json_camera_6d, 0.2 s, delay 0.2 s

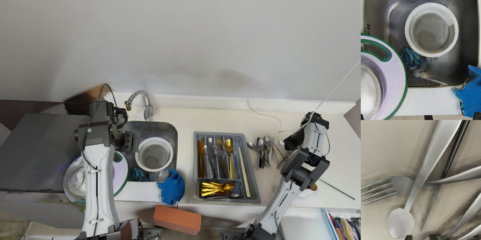R 571 147 945, 2 54 84, -88 41 -24, 16. L -211 88 669, 0 23 97, 100 4 -1, 92. Camera 877, 3 -63 -78
{"right": {"position": [0.571, 0.147, 0.945], "rotation": [0.474, 0.738, -0.480, -0.880, 0.409, -0.239], "gripper": 0.016}, "left": {"position": [-0.211, 0.088, 0.669], "rotation": [0.040, -0.972, 0.230, 0.999, 0.039, -0.006], "gripper": 0.092}}

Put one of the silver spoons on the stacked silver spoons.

{"right": {"position": [0.590, 0.165, 0.950], "rotation": [0.435, 0.749, -0.500, -0.900, 0.376, -0.221], "gripper": 0.022}, "left": {"position": [-0.211, 0.088, 0.669], "rotation": [0.040, -0.973, 0.229, 0.999, 0.040, -0.006], "gripper": 0.092}}
